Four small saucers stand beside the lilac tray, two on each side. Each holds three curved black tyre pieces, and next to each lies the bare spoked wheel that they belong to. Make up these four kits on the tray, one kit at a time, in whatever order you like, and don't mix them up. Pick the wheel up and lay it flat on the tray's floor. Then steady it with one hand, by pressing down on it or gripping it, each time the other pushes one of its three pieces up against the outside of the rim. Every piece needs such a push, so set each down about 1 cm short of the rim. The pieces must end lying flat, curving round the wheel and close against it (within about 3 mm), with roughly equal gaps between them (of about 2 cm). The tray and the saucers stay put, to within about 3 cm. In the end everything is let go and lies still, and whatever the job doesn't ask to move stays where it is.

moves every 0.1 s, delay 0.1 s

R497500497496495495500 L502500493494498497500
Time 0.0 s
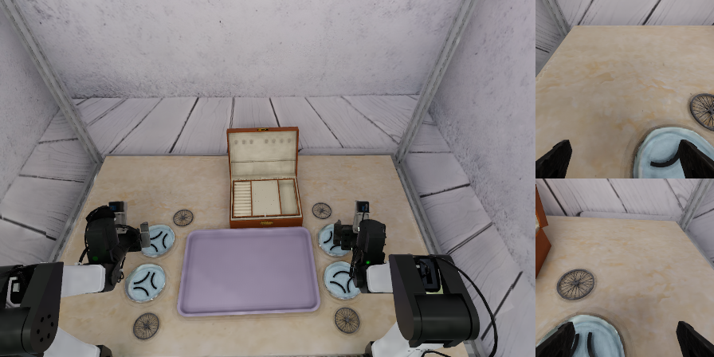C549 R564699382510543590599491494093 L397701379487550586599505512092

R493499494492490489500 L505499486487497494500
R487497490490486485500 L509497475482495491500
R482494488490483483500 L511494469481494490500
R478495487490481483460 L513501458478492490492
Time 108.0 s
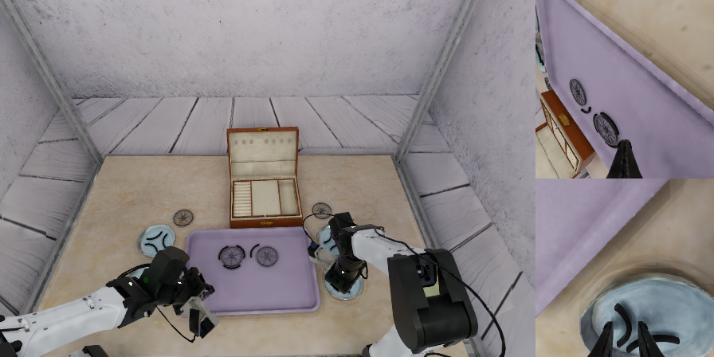C549 R548717340501600499566501575024 L463705332556575535435566462000

R501508497
R501508496497500499500
R501508496497500499500
R501508496497500499500
R501509496497500499500
R501508496497500499483
R501508496497500499483
R501506495497500499492
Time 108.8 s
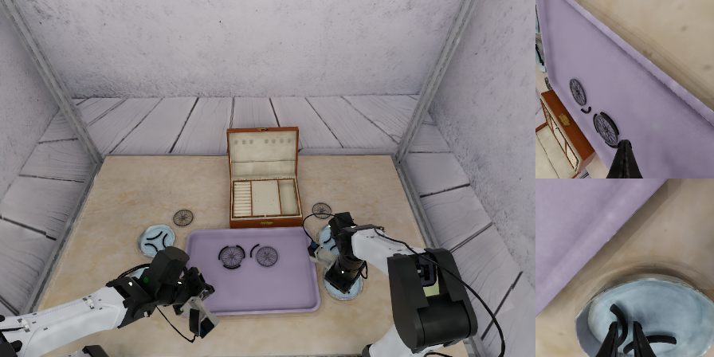C549 R549717341501600500566500575011 L463705332556575535435566462000

R501504494496500499500
R500499497498500499500
R500493500499500500500
R500484500
R500476500
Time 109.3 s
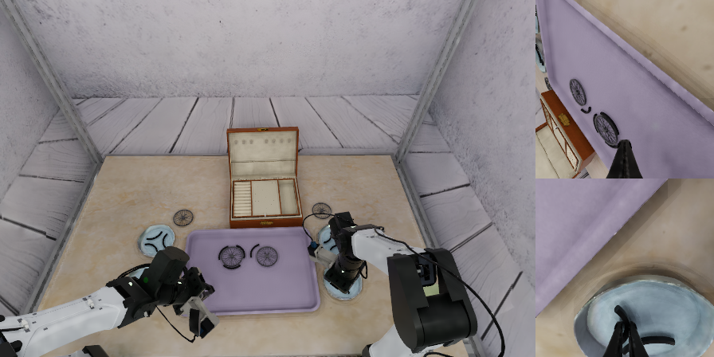C549 R549717340501600499566500575007 L463705332556575535435566462000

R496469504500503500500
R492466507501505500500
R481471512500507500500
R472477516499507500500
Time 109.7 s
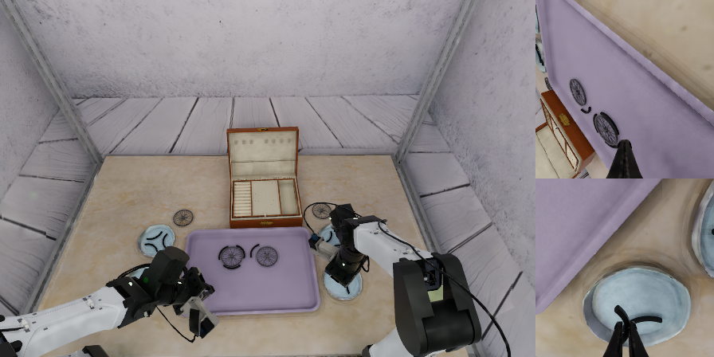C549 R548710343501600500568499573007 L463705332556575535435566462000

R471484515498506499500
R470493516497507499500
R469497517497508499500
R466498521498508499500
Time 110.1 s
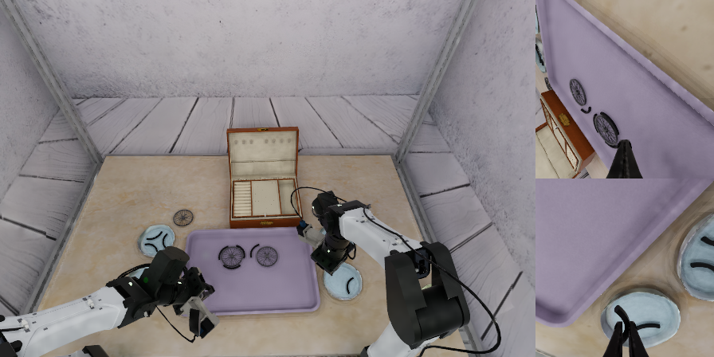C549 R538705349500600500571499570007 L463705332556575535435566462000

R463497524499508499500
R463497524499508499500
R464498523499508499500
R464499523499508499500
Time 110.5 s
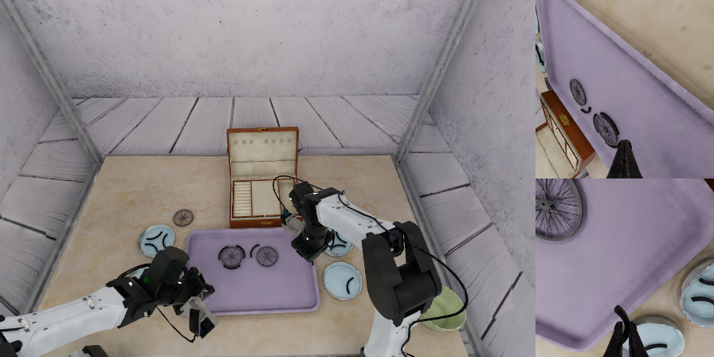C549 R526705357500600500575500566007 L463705332556575535435566462000

R465500522499508499500
R467501520499507499500
R476501513499506499500
R482506509498505498500
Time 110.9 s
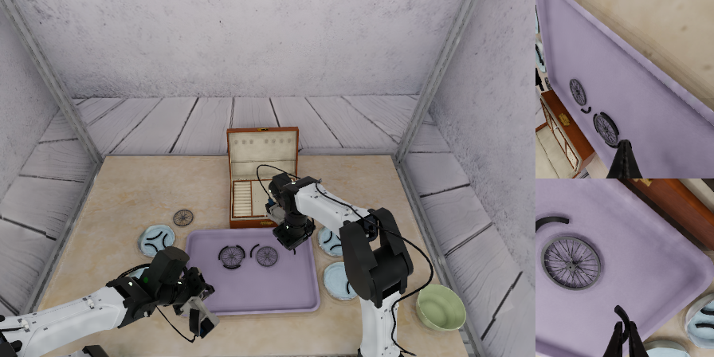C549 R515705365500600501579500561007 L463705332556575535435566462000

R486509506498505498500
R486511507498505499500
R487511506499504499500
R488508506500503499500
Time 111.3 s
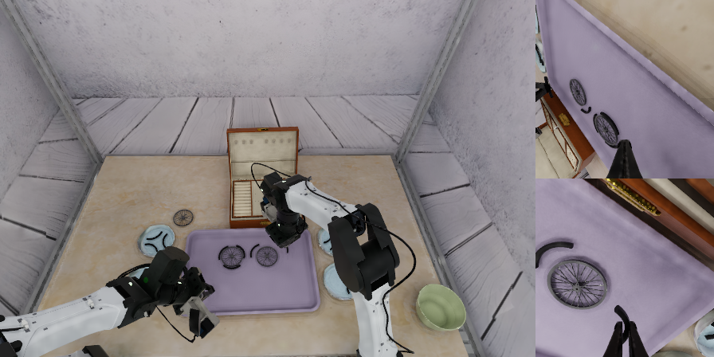C549 R511708367501600499582500557007 L463705332556575535435566462000

R490504506
R492505505501502500500
R494506504
R495509504501503500500
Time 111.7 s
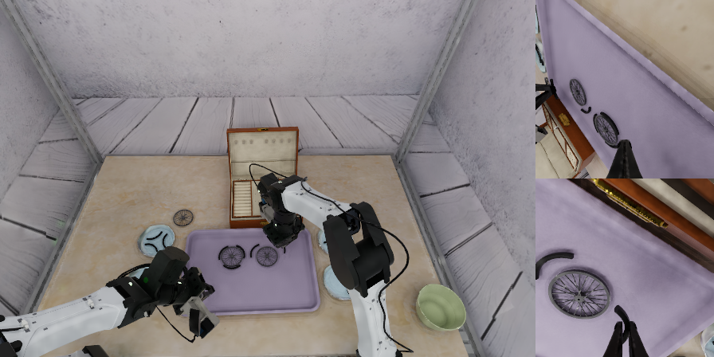C549 R509710368501600498584500555007 L463705332556575535435566462000

R496512502500503499500
R496513501500503499500
R497511499
R498508499
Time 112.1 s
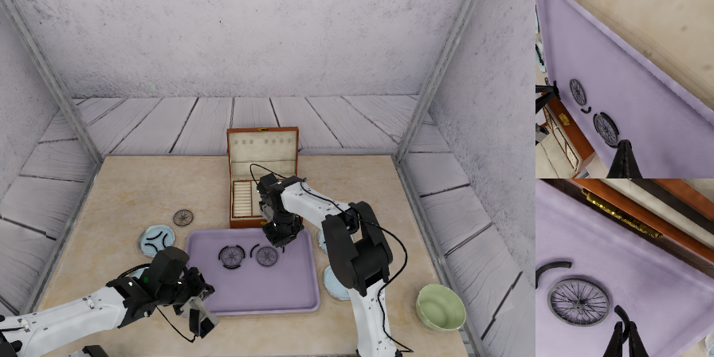C549 R509711369501600499585500552007 L463705332556575535435566462000

R497507499
R498506498
R498506498
R499506498
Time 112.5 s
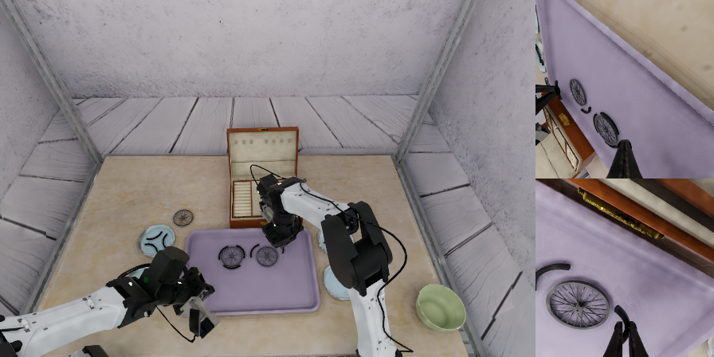C549 R509712368500600499586500551007 L463705332556575535435566462000

R500504499
hold
hold
hold
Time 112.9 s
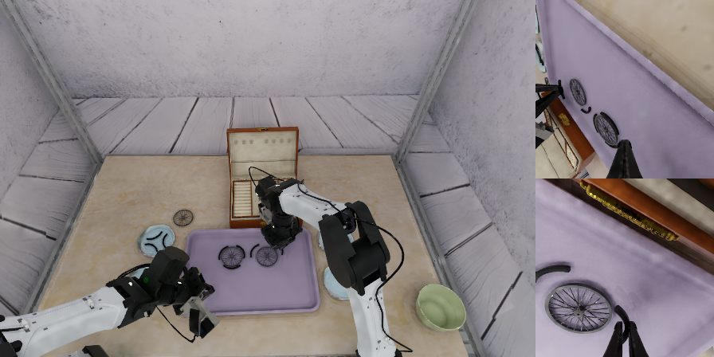C549 R508713368501600499586500552007 L463705332556575535435566462000

hold
hold
R499504503500494500500
R498508506500488500500
R498510505500489500500
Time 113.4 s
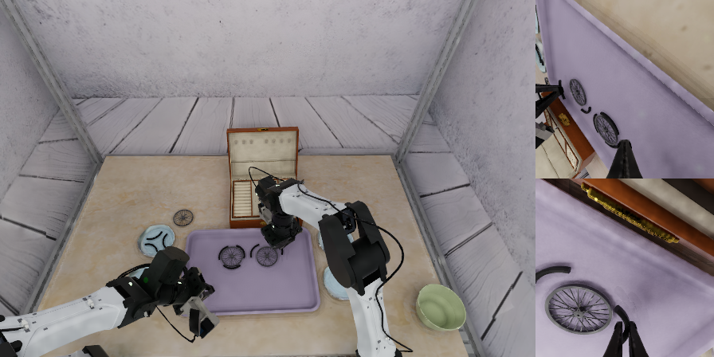C549 R508714368501600499585500553007 L463705332556575535435566462000

R498509505501491500500
R498506506501494501500
R497506506501496501500
R496506505501496502500
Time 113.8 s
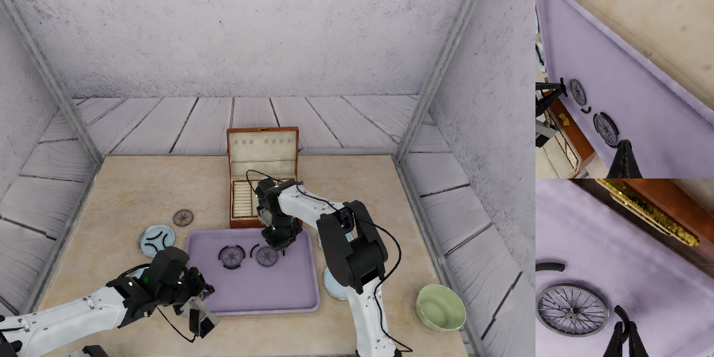C549 R509715368503600498582499558007 L463705332556575535435566462000

R496506505501497502500
R496507505501497502500
R496507505501497502500
R496507505501497502500
R496507505501497502500
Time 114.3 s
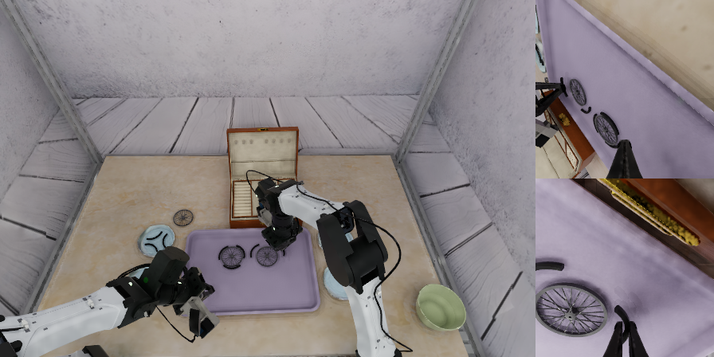C549 R509715368503600498581498558007 L463705332556575535435566462000

R495508505501497502506
R495509505501498502506
R494498507502498503505
R492486510504498504500
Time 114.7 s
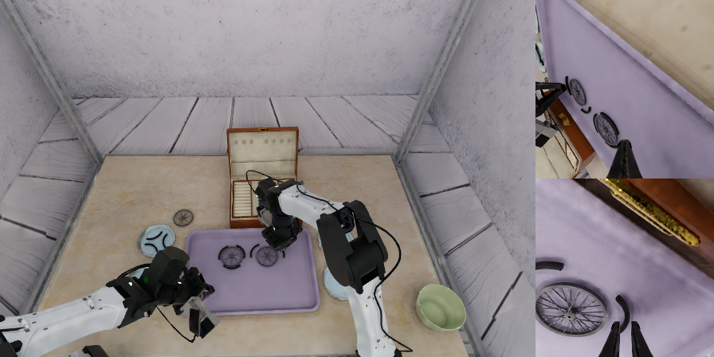C549 R509715368504600498581498559012 L463705332556575535435566462000

R494484507502498503500
R495483505501498502500
R499478502501506502500
R503475499500515501500
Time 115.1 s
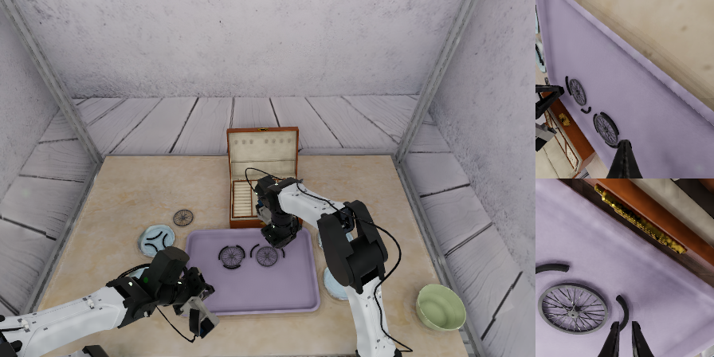C549 R508713369503600499581498559013 L463705332556575535435566462000

R517474489499522501500
R527470484500527501500
R536472479502528502512
R541474478502528502512
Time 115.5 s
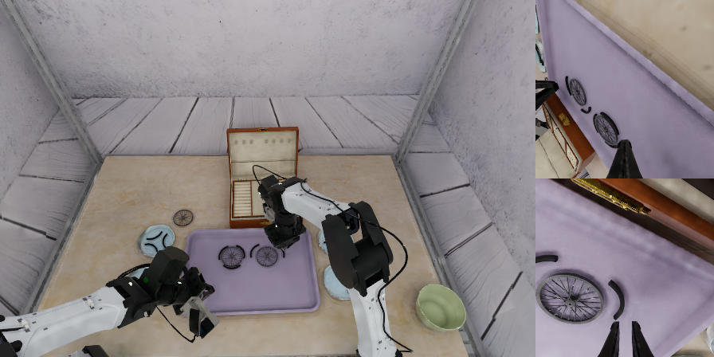C549 R513711366504600497589498545016 L463705332556575535435566462000

R532481484503522502506
R530485486503521502500
R531488485503522502500
R527487487503519502500
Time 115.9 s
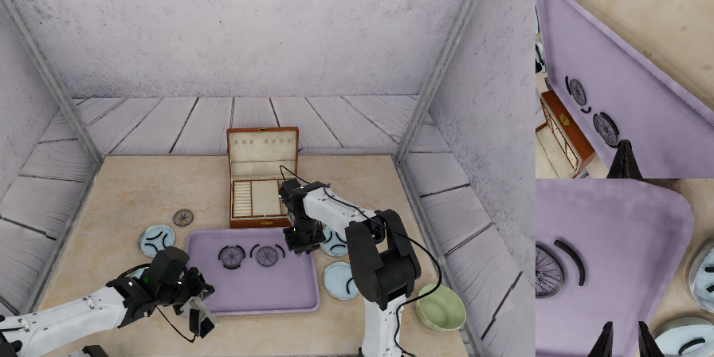C549 R525708359504600496597497524024 L463705332556575535435566462000

R530486487504520503500
R531486486505521503500
R528488486504519502500
R530488486504520502500
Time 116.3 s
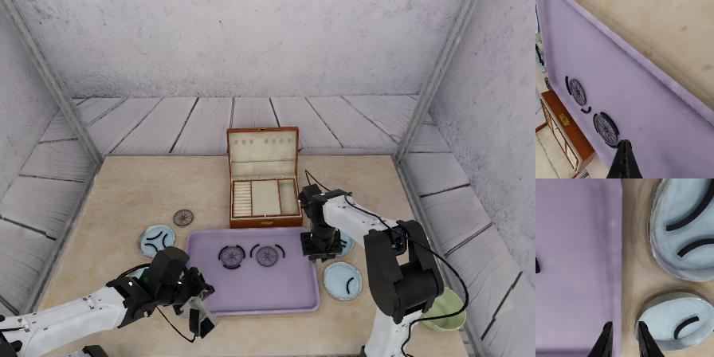C549 R536707354503600496600497504024 L463705332556575535435566462000

R531489486504521502500
R528491486503518501500
R529492486503519501500
R526493487503517501500
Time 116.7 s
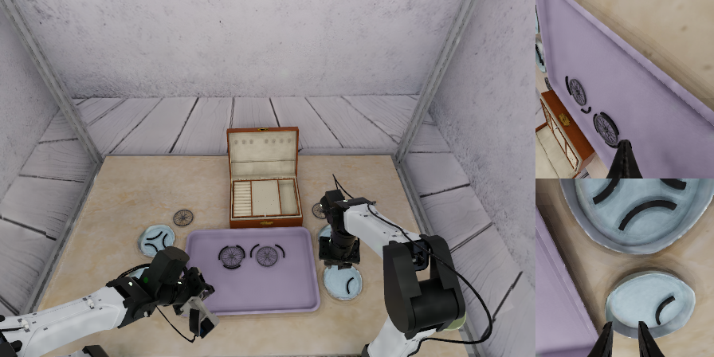C549 R546707349502600496599497485024 L463705332556575535435566462000

R526495485502517501500
R519494491503513501500
R512498495503512501500
R508502497503512501500
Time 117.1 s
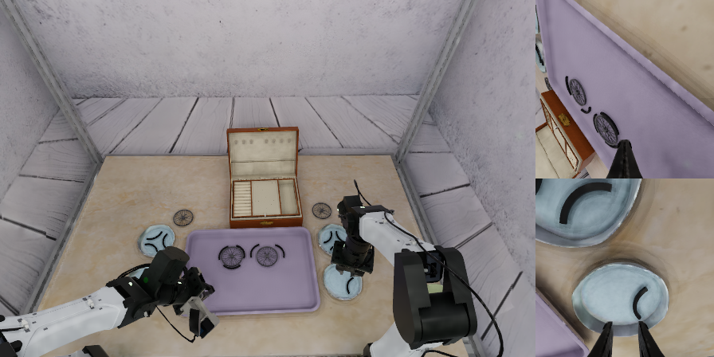C549 R553708345502600496596497471024 L463705332556575535435566462000

R507504497503513501500
R507503498503513501500
R506501499504512501500
R504501501504513500500
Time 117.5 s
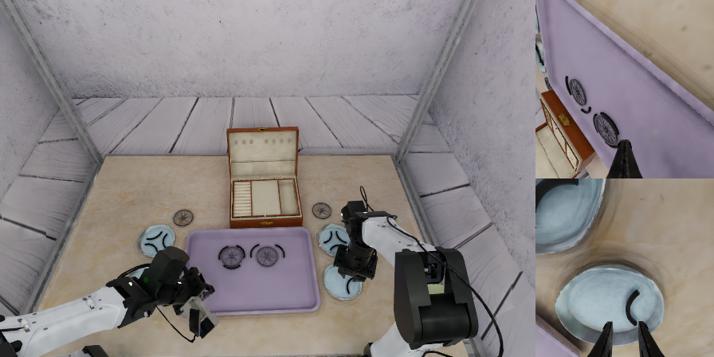C549 R556711343501600496592497461024 L463705332556575535435566462000

R502501501504515500500
R501501502503517500500
R501500502503516501500
R501499502502511501500
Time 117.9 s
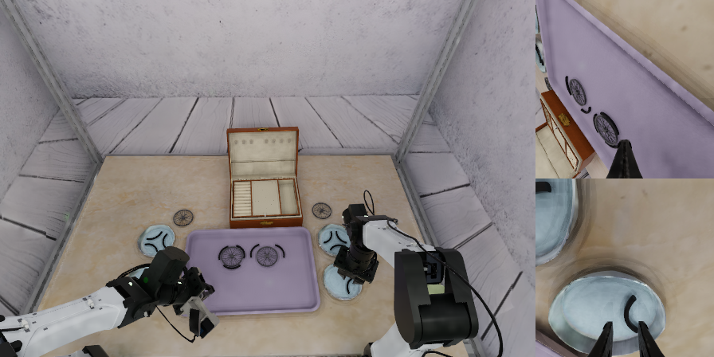C549 R556713343501600497587497450024 L463705332556575535435566462000

R501498500502507501500
R501497500501505500500
R502497499501504500500
R502496499501503500500
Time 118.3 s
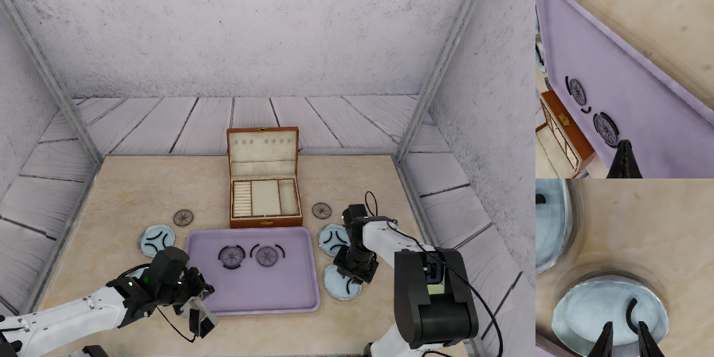C549 R556713344501600498584498445024 L463705332556575535435566462000

R501497499
R501497499
R500497499
R500497500
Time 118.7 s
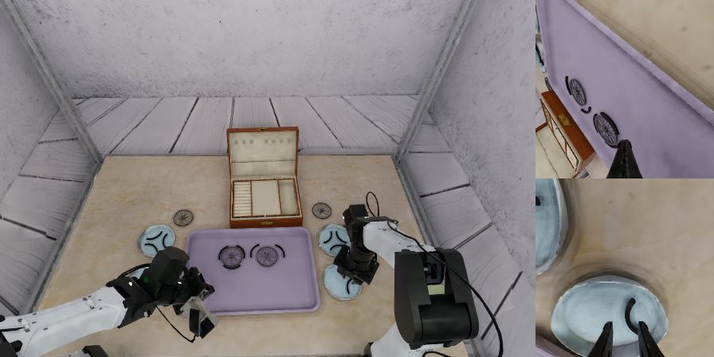C549 R556713343501600498583498444024 L463705332556575535435566462000

R500498499
hold
hold
hold
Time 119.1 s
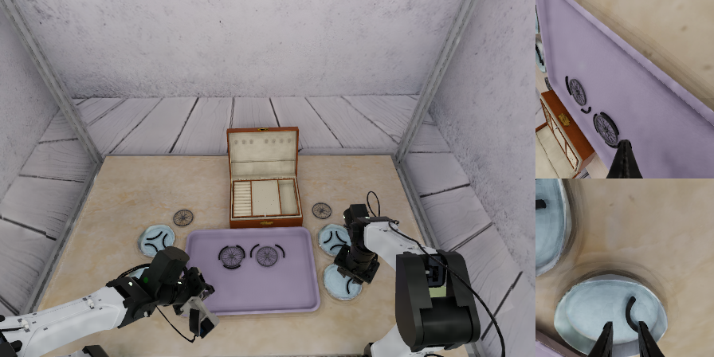C549 R556713343501600499582499443024 L463705332556575535435566462000

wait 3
R501503499
R502507498499500501500
R502510499
R501512502
R500514503
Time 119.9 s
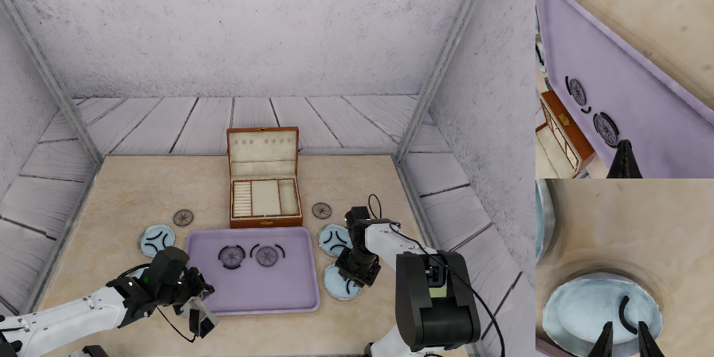C549 R557714342500600498582498442024 L463705332556575535435566462000

R500516501499498500500
R500515500
R500513500
R500509502
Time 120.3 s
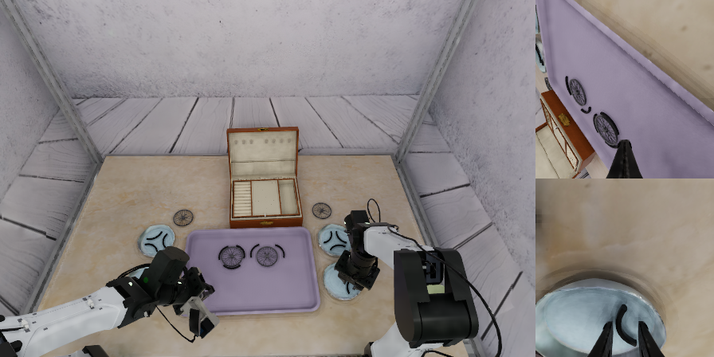C549 R557717341500600497582498442024 L463705332556575535435566462000

R500508501499498500500
R500508500
R500508500
R500509500
R500509500
R500508500498499500483
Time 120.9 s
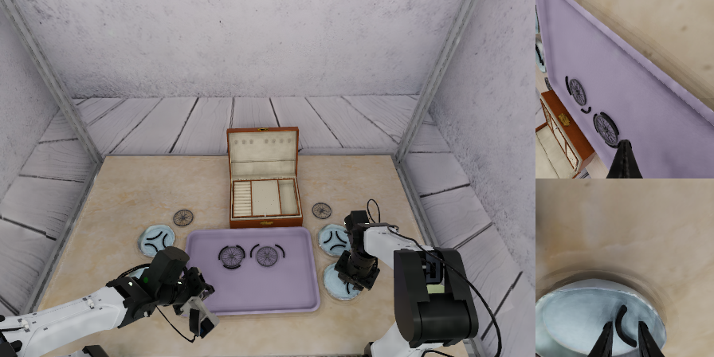C549 R557717341500600497582498443024 L463705332556575534435566462000

R500508500498499500483
R501506498498499499492
R502504498
R502499500499499499500
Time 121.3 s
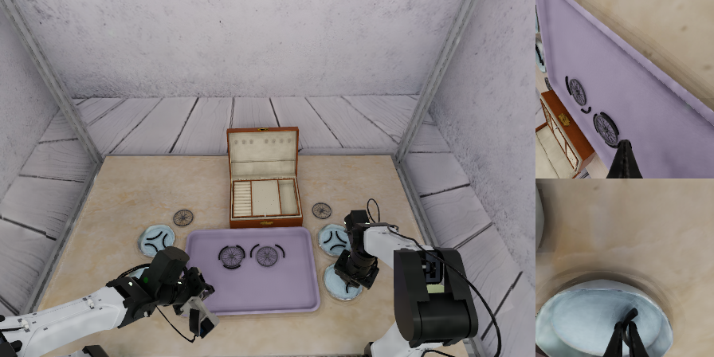C549 R557717342499600498582500443007 L463705332556575534435566462000

R501493504500499499500
R501484504
R501476504
R500473505501491499500
R499473505502483499500
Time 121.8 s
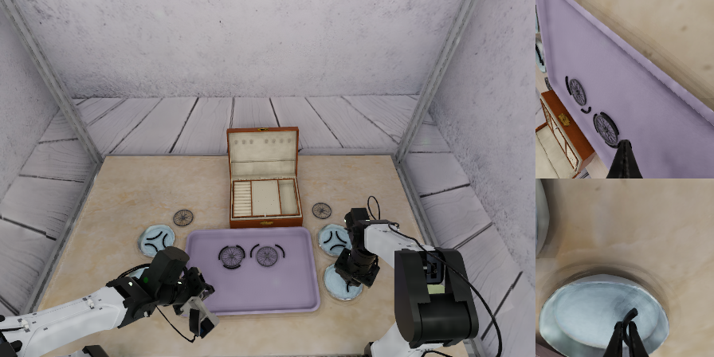C549 R556714342499600497583499444007 L463705332556575534435566462000

R492475504501476499500
R485476504501473499500
R476479506501471499500
R471482506501470499500
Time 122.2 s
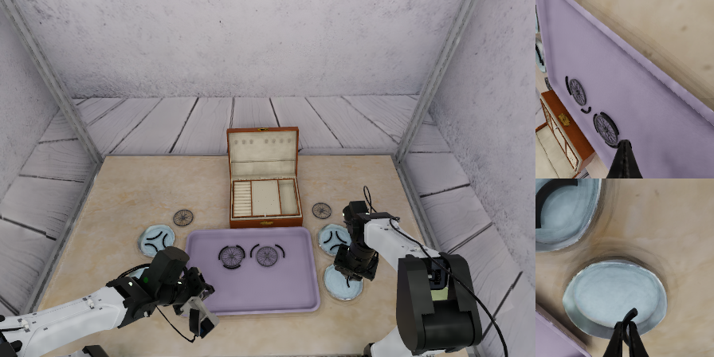C549 R554709343499600497592500461007 L463705332556575534435566462000

R468486507501471499500
R468490508501471499500
R468494508500472499500
R467497508500472499500
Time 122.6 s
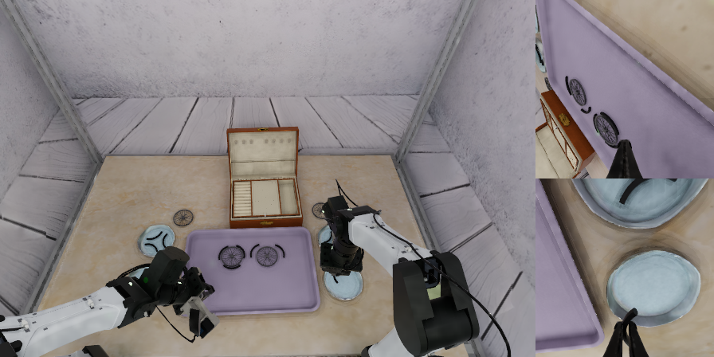C549 R543705344499600498600500490007 L463705332556575534435566462000

R467497509500472499500
R466497509501472499500
R466497510501472499500
R465497509501472499500
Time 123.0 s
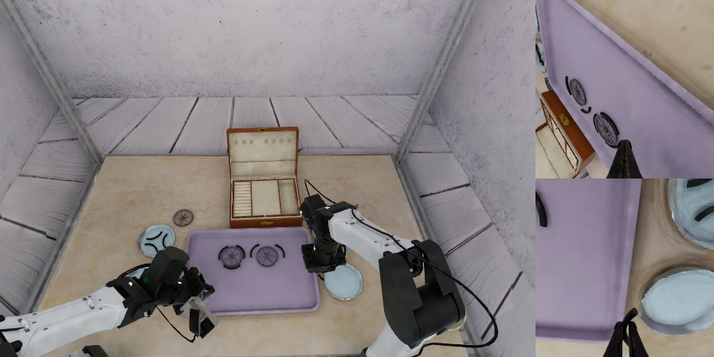C549 R532705345500600498598501518007 L463705332556575534435566462000

R466497510501472499500
R466497509501472499500
R466497509501472499500
R465498508501471499500
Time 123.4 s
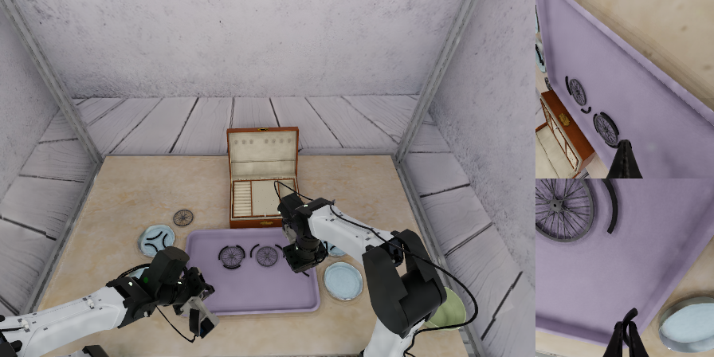C549 R521705347500600498590501545007 L463705332556575534435566462000

R465498508501471499500
R465498508501471499500
R465499508501471499500
R465500507501471499500
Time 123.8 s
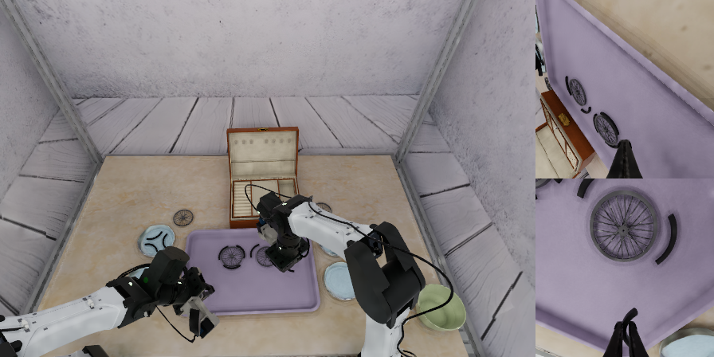C549 R509705349500600498574501568007 L463705332556575534435566462000

R476501505500479499500
R479504504500480499500
R482505504500481498500
R480506504500481499500
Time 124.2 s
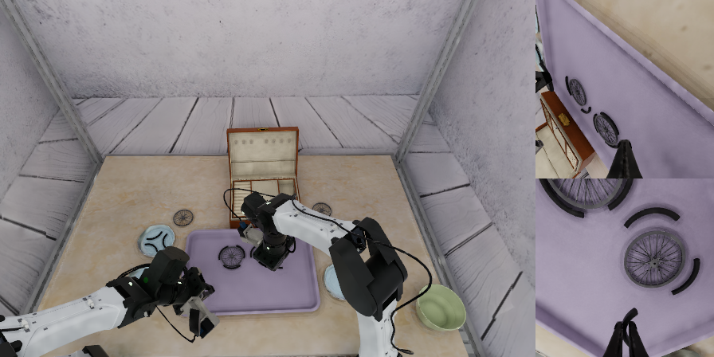C549 R502706350500600499557501582007 L463705332556575534435566462000

R483505503500485499500
R489506502501486499500
R493508503501486500500
R493509503501486500500
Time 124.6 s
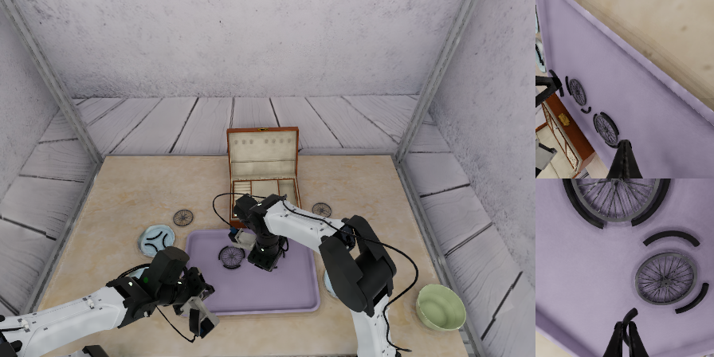C549 R498708350501600498545501589007 L463705332556575534435566462000

R494512502501486500500
R495513501500488499500
R496513500500484499500
R496513500500480499500
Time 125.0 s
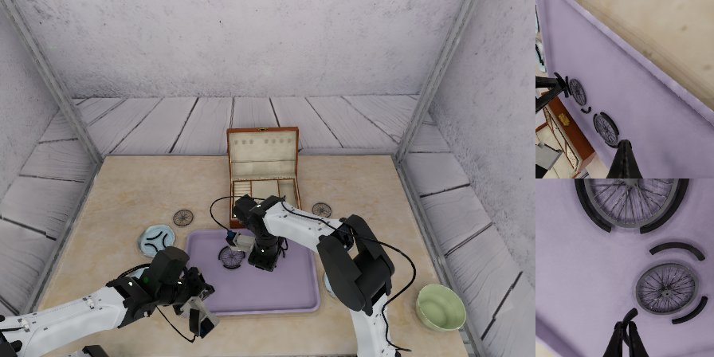C549 R497710351501600499535501594007 L463705332556575534435566462000

R496512499500481499500
R496510499500486499500
R496507499500491499500
R497506499500494499500
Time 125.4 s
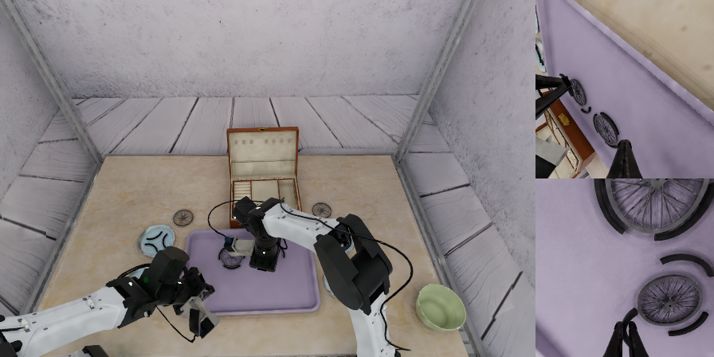C549 R497712351501600499522501598007 L463705332556575534435566462000

R497506499500496499500
R498506499500497499500
R498505499
R499503499
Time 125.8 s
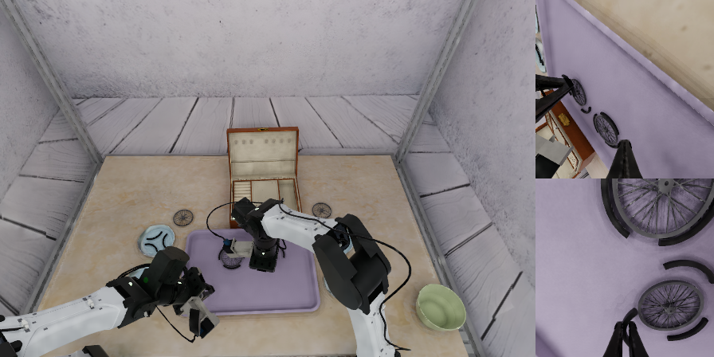C549 R496712351501600499518500598007 L463705332556575534435566462000

hold
hold
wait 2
R501500499500494500500
R501501499500488500500 L499500500
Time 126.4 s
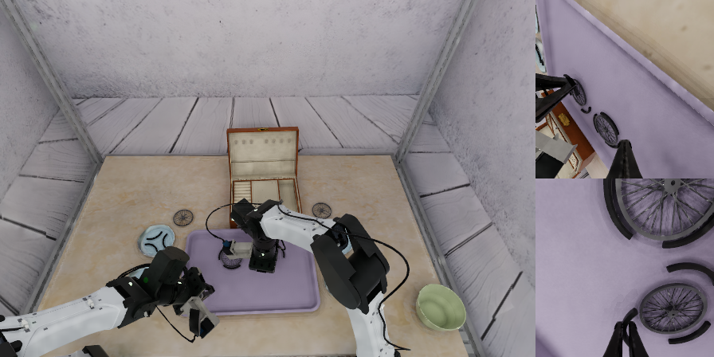C549 R496713351501600499517500599007 L463705332556575534435566462000

R501504499500487500500
R501507499500489500500
R501508499500493500500
R500509500500496500500
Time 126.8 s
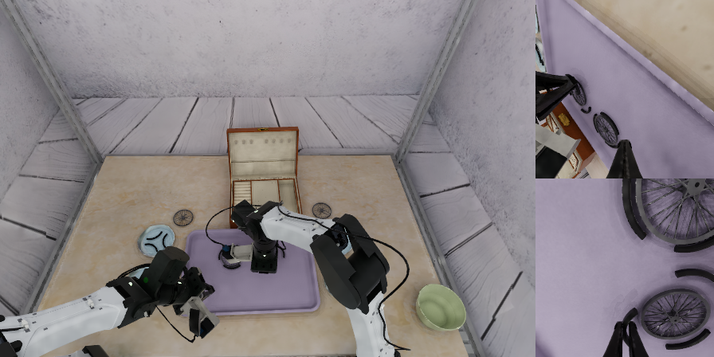C549 R497714350502600499506501600007 L463705332556575534435566462000

R500506500
R499504501
hold
hold
